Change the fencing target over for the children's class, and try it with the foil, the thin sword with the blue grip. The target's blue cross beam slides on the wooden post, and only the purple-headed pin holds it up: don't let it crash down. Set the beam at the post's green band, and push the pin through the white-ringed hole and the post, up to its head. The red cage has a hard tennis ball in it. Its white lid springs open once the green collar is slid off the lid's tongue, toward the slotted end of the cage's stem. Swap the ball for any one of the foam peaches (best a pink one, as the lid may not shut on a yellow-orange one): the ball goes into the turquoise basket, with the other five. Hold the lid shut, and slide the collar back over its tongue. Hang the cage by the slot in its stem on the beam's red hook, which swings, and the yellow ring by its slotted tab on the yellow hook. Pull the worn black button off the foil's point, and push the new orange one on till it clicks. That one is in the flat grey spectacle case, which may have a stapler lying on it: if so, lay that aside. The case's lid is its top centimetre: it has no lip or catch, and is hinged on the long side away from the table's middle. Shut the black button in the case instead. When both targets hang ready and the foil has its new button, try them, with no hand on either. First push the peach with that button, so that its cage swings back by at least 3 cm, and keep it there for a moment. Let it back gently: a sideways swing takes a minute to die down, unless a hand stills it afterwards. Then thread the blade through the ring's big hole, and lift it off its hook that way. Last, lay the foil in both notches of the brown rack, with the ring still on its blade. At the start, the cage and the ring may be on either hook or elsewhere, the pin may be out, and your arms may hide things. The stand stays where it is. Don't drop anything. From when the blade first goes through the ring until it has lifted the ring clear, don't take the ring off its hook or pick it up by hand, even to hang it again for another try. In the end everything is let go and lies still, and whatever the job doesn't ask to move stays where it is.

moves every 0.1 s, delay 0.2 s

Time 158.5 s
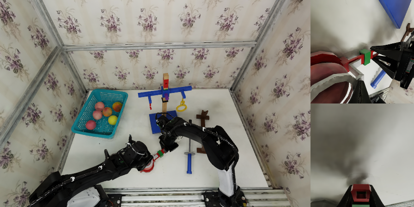C551 R514726338478596484561501421024 L498712325554574540559433545000

L492518494496498506500
L491518494495498507500
L491518494495498507500
L491517494495498506500
L491517493495498506500
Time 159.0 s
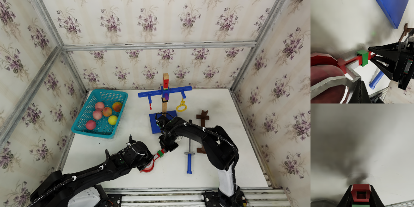C551 R514726338478596484561501421024 L498712325555573541558431544000

L490517493495498507500
L490517493495499507500
L490517493495499507500
L490517493495499507500
L486518490495499507500
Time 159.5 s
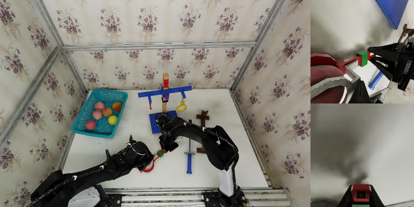C551 R514726338478596484561501421024 L499712325555572542557431544000

L483519487494499508500
L480518485495499507500
L479516484495499507500
L481517485495499507500
L484516488494499508500
L486516490494499508500
L487516490494499508500
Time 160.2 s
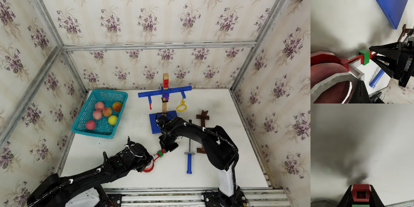C551 R514726338478596484561501421024 L497712324555571543556430544000

L487516490494499508500
L487516490494499508500
L487516490494500507500
L487516490494500507500
R499500500500500500525 L487516490494500507500
R499500501501501501525 L487516490494500507500
R493501497501501500517 L487516490495500507500
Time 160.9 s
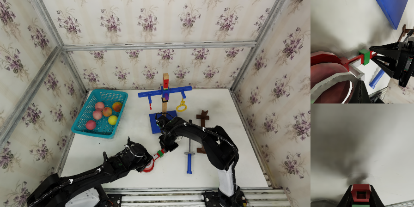C551 R514726338478596484561501421027 L497712324555571543556430544000

R490502493 L488516491495500507500
R488503488 L488516491495500507500
R488503487500500498500 L488515492495500507500
R494503492 L488515491495500507500
R499503497 L488515492495500507500
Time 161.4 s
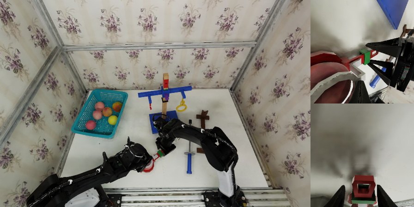C551 R509726335476596484562503422047 L496712324555572543556430544000

R502503501 L488516492495500507500
R503503502 L489515492495500507500
R504503502 L489515491495500507500
R504503502 L489516492495500507500
R504503502 L488516492495500507500
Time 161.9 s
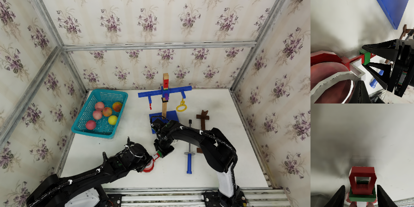C551 R508726333476596484562503422047 L496712324555572543557430544000

R503503502 L489515492495500507500
R503503501 L489515492495500507500
R502503501 L489515492495500507500
R502503501 L489515492495500507500
R502503501 L489515492495500507500
R502502500 L489516492495500507500
R501502500 L489515492495500507500
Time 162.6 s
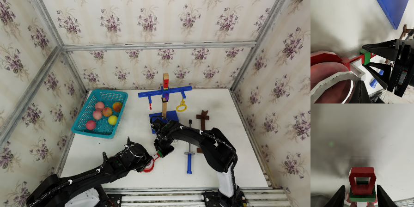C551 R508726334476596484562502421047 L496712324555572543557430544000

L489515492495500507500
L489515492495500507500
L489515492495500507500
L489515492495500507500
L489515492495500507500
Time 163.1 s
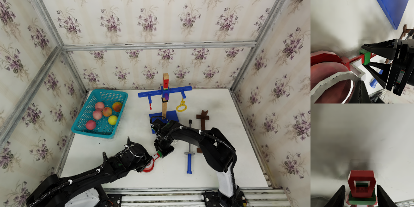C551 R508727334477596484562502421047 L496712324555572543557430544000

R501500499500500500480 L489515492495500507500
R501500499500500500480 L489515492495500507500
R501500499500500500489 L489515492495500507500
R500500499500500500495 L489515492495500507500
R500500500500500500495 L489516492495500507500
R500500500500500500495 L489516492495500507500
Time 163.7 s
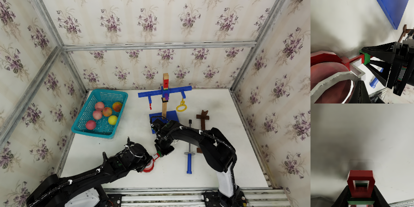C551 R508727334477596484562502421034 L496712324555572543557430544000

R501500500500500500505 L489515492495500507500
L489515492495500507500
L489515492495500507500
L489515492495500507500
L489515492495500507500
L489515492495500507500
L489515492495500507500
L489515492495500507500
R500495499 L489515492495500507500
R500491498 L489515492495500507500
R500491499 L489515492495500507500
R500491500 L489515492495500507500
R500491500 L489515492495500507500
R500491500 L489515492495500507500
R500491500 L489515492495500507500
R500491500 L489515492495500507500
R500491500 L489515492495500507500
R499493500 L489515492495500507500
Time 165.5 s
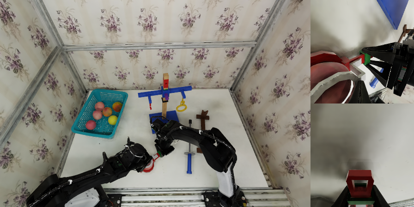C551 R508726334477596484562501421034 L496712324555572543557430544000

R499494499 L489515492495500507500
R499496499 L489515492495500507500
R499498500 L489515492495500507500
L489515492495500507500
R499498500 L489515492495500507500
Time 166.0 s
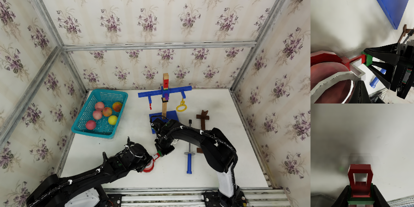C551 R508725333478596484562501421034 L496712324555572543557430544000

L489516492495500507500
L489515492495500507500
L489515492495500507500
L489516492495500507500
L489516492495500507500
L489515492495500507500
L489515492495500507500
R496500505502501502500 L489515492495500507500
R493501509504501503500 L489516492495500507500
R491502507504501503500 L489515492495500507500
R488502505504501503500 L489515492495500507500
R486502503504500503500 L489516492495500507500
R485502500503500503500 L489515492495500507500
R483502499502500504500 L489515492495500507500
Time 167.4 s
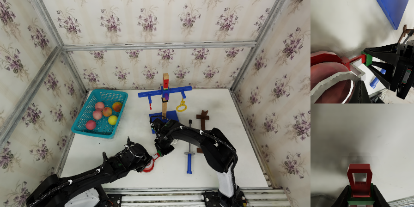C551 R508725334478596485561502420034 L496712324555572543557430544000

R483502497502499504500 L489515492495500507500
R488501495500499502500 L489515492495500507500
R494500493498499501500 L489515492495500506500
R495500494 L489516492495500507500
R496500496 L489516492495500507500
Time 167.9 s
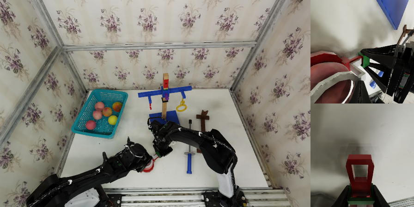C551 R506725332478597486561502421034 L496712324555572543557430544000

R496500496 L489515491495500506500
R496500496 L489516492495500507500
R496500496 L489516492495500507500
R496500496 L489516492495500506500
R496500496 L489515492495500506500
R496500496 L489515492495500507500
R496500497 L490515491495500507500
R496500497 L489515491495500506500
R496500497 L489516492495500506500
R496500498 L489516492495500506500
R497500499 L490515493495500506500
R497500499 L490515492495500506500
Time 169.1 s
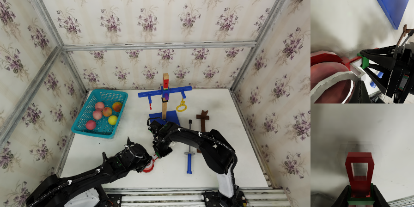C551 R506725331478597486561502421034 L496712323555572543557431544000

R494501504501500502500 L490515492495500506500
R491503508503500503500 L490515492495500506500
R488503506503500503500 L490516493495500506500
R485503504503501503500 L490516493495500506500
R482503501503501503500 L490516493495500506500
R481503500503501503500 L490516492495500506500
R481503500503500503500 L491515492495500506500
R482504500503500502500 L491515493495500506500
R489502499501500501500 L491515493495500506500
R496501497500500500500 L491515493495500506500
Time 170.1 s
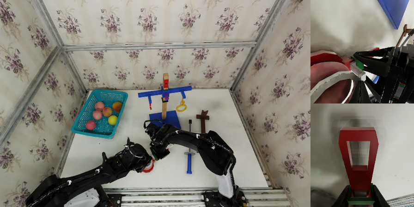C551 R501725328477596485561502421034 L496712323555572543557431544000

R497501497 L491515493495500506500
R496501498 L491515493495500506500
R496501498 L491515493495500506500
R496501498 L491515493495500506500
R496501498 L491515493495500506500
R496501498 L491515493495500506500
R496501498 L491515493495500506500
R496501498 L491515493495500506500
R496501498 L492508494496500506500
R496501498 L493502494496499505500
R496501499 L492496494496499505500
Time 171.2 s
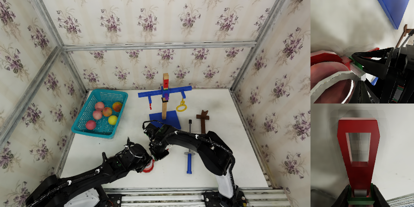C551 R501725328478596485561502421034 L496712323555572543557431544000

R498501500 L492491495497499504500
R500501503500500501531 L488481492498499504500
R503502506500501500531 L485473489
R509504508501501497518 L489462493502499498500
R515508506502501493500 L498452499506500493500
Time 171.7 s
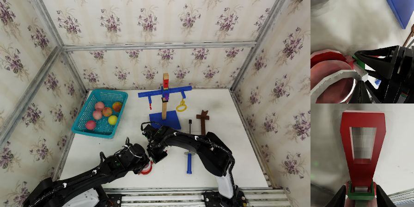C551 R497724325474595482562502422054 L491712319549579538562438549000

R518500503501500492500 L508454508508500491500
R521492503500500491500 L516456514510500488500
R527484509501500492500 L519461516511500488500
R533480516502500493500 L519464516511500488500
R533480520503501495500 L519464516511500488500
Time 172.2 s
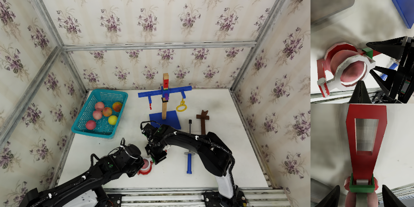C551 R497721324475595481563501422064 L486708315545582535565443551000

R528480522504502497500 L518464517511500488500
R521487515504501497500 L518464516510500488500
R516494508503500496500 L518464516511500488500
R514499503502500495500 L518466515510500488500
R513500503502500495500 L515474513508500490500
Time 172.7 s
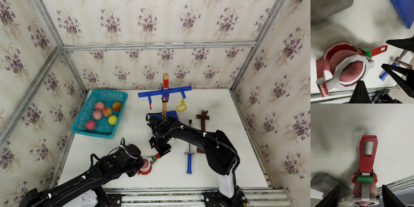C551 R502714331473595482561503421064 L487707315546581536564442550000

R513501503503500495500 L510484509506500493500
R512501503503500495500 L506492505503500496500
R511501503502500496500 L503496502
R510501503502501497500 L501499501
R508502502501501497500
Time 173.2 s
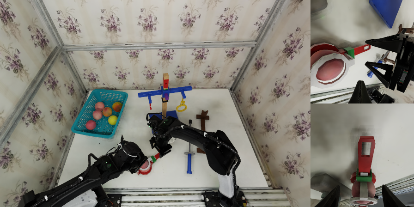C551 R503714331475595482562502422064 L491700319553574542558432545000

R506503501
R504504499
R502504498
R501503499
hold
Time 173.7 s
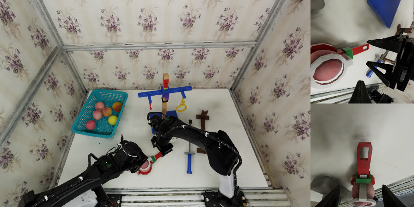C551 R506713332477596484561502421064 L491699319553573542558432545000

hold
hold
R503502502504502494482 L489500502503504507500
R507503504509503487482 L478499505507507513500
R505506502510503487490 L466492513512509517500
R499507500509502489500 L460485518515510518500
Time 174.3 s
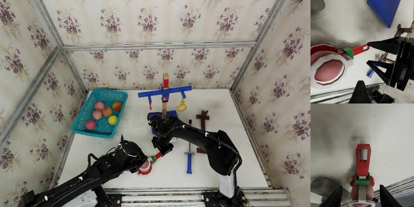C551 R507714332479597486561501421051 L490699319552574543560433543000

R495505500505501494500 L460481521516509517500
R494503500502501497500 L463481520516509517500
R495503501 L471485517512506513500
R495503502 L476487514509503510500
R495503502 L487493507505503506500
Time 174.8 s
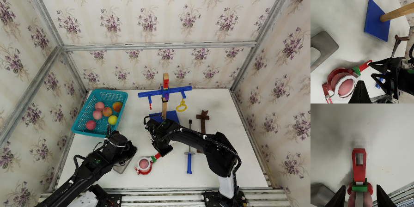C551 R508715331489599493561501421046 L475692329542572555572437528000

R495503502 L494496502503503504500
R495503501 L499499499501503502500
R495503501
R496503501
R497503500
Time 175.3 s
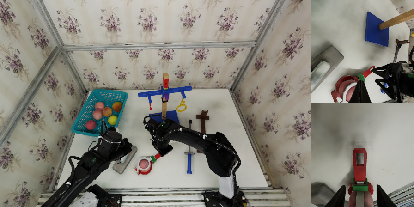C551 R507715331489599493560501420046 L471690332539571559577440522000

R499502500
hold
hold
hold
hold
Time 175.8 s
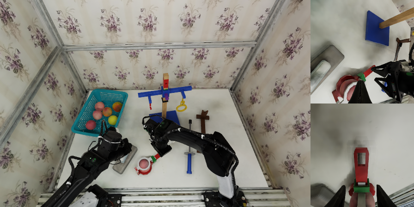C551 R506716331489599493560501420046 L471690331539571558577440522000

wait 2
R495508503502500502500
R491516505504500503500
R490526504503500503500
R494534500
R499534497500500499500
R503530494499500498500
R501519497
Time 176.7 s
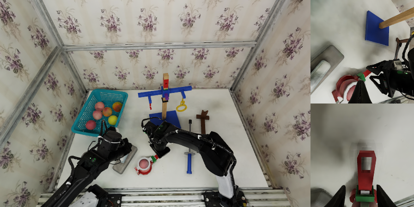C551 R505722331488599495560503420046 L471690332539571558577440522000

R501512498
R501507500
R502506500
R503506499
R503505499
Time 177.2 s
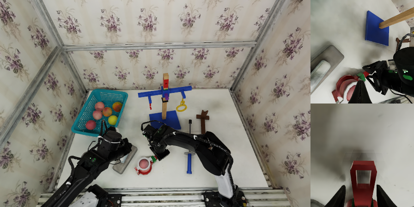C551 R504727330489599494561502420046 L471690332539571558577440522000

R502504499
R501502500
hold
hold
hold
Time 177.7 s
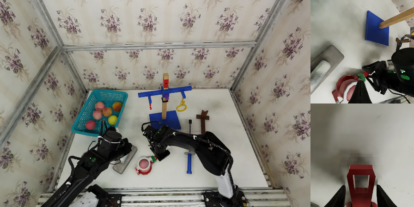C551 R505728330489599494561502420046 L471690332539571558577440522000

R500500500500500499468
R500500500500500499468
R500500500500500499482
R500500500500500500491
R500500500500500500491
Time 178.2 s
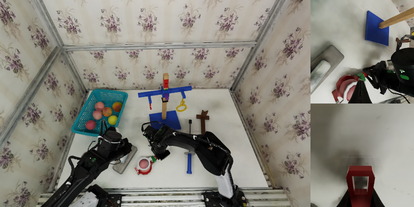C551 R505728330490599494560502420024 L471690332539571558577440522000

R500500500500500500491
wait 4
R508486497499500496490
R516473495498499492490
R519454503507496489490
R517438512516491490490
R508431522527485491490
R502426527535481493490
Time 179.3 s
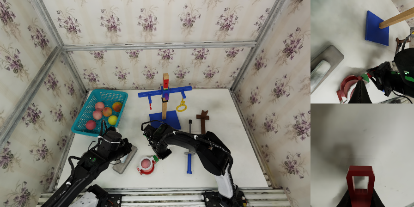C551 R509724331500600496561497421024 L471690332539571558577440522000

R496427529539479493490
R493431530540478493490
R489435531540479492490
R486435533541479493490
R481432535542480495490
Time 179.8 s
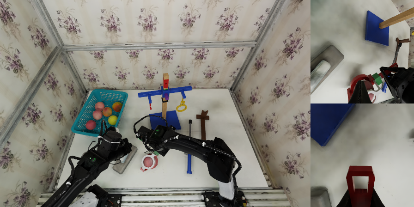C551 R509707337511593534579512440024 L471690332539571558577440522000

R477428535543480497490
R479428533544480497490
R480430530543481495490
R483433528542481493490
R483432527541481492490
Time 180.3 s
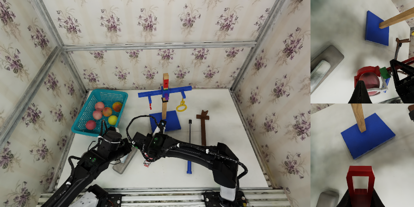C551 R503694346507570571594518473024 L471690332539571558577440522000

R484432527541480494490
R482429527542479497490
R481428533543481503490
R482425539543482508490
R488442547533489511490
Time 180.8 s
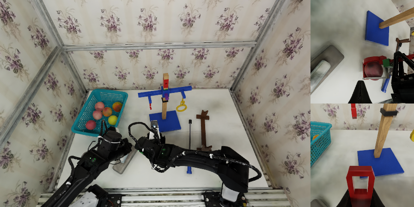C551 R499689352493541591600501508024 L471690332539571558577440522000

R491462551523493511490
R492476547516497509490
R492485537510499507490
R489474522509498509490
R486460513510497513490
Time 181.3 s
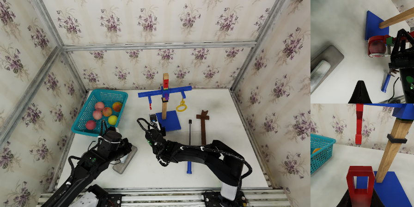C551 R499690368487523596599492515024 L471690332539571558577440522000

R487455508510497515490
R488455507510497516490
R488455507510497516490
R488455507510497516490
R490457506510498515490
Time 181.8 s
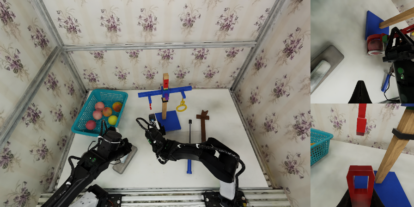C551 R499693371487524596598489516024 L471690332539571558577440522000

R492459506510499515490
R495463505509500514490
R497468504508501513490
R499472503507501511490
R501485500503501506490
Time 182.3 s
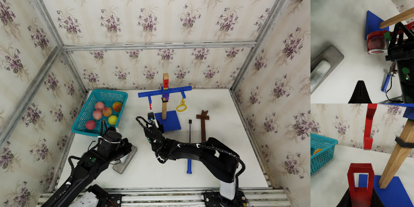C551 R496687372483519597598494518024 L471690332539571558577440522000

R503498498
R502507498
R502510498498500497490
R502511498498500496490
R502510498498500496490
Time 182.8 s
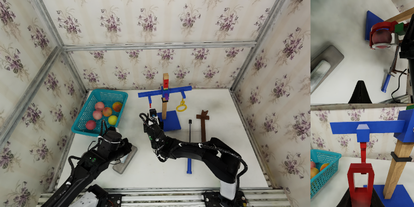C551 R495679373482511598598503518024 L471690332539571558577440522000

R502510498498500496490
R502510498498500497490
R502508499498500497490
R502506499
R501503500
hold
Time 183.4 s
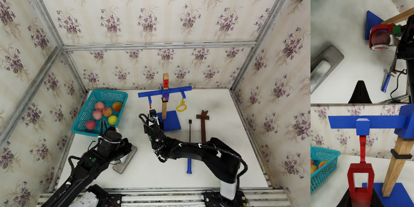C551 R496681373482513598598501518024 L471690332539571558577440522000

hold
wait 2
R498493502505499503490
R496487505508498505490
R497490507509497504490
R497495510508497502490
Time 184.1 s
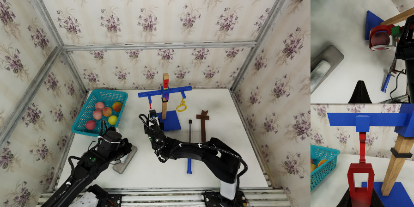C551 R496682373482513598598501518024 L471690332539571558577440522000

R497504512505498500490
R496512514502499497490
R494515511500498497490
R493512508500498497490
R492506505
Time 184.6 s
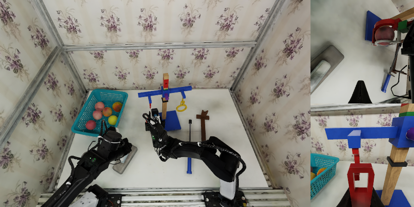C551 R498679375483506598599502517024 L471690332539571558577440522000

R491505504
R491504504
R491504504
R492503504
R494500503
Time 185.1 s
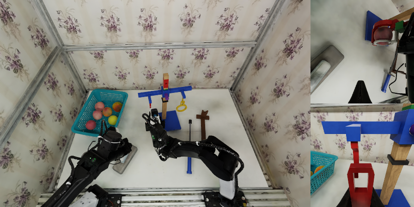C551 R497681376483506598599500517024 L471690332539571558577440522000

R497497502
R499496501
R501497501
hold
hold
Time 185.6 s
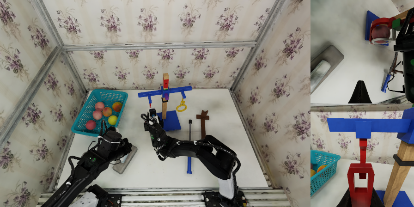C551 R495681377480506598598500520024 L471690332539571558577440522000

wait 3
R501504500498501500490
R501507500496502499490
R501507501496502499490
R500506501496502499490
R500505504497501499490
R499504507
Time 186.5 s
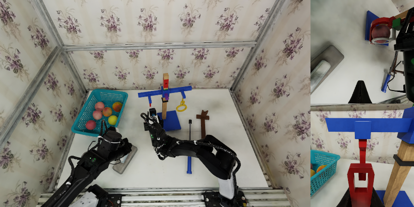C551 R495681377481507598598500519024 L471690332539571558577440522000

R499504511
R498506513
R499508513
R499505513498501500490
R499504509
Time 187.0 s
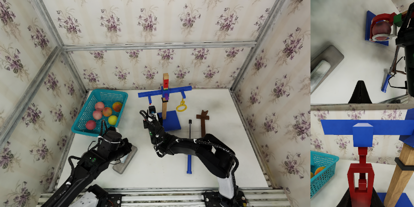C551 R494681381482508598598500518024 L471690332539571558577440522000

R499504504
R499505501
R499505500
R499505500
R499504500
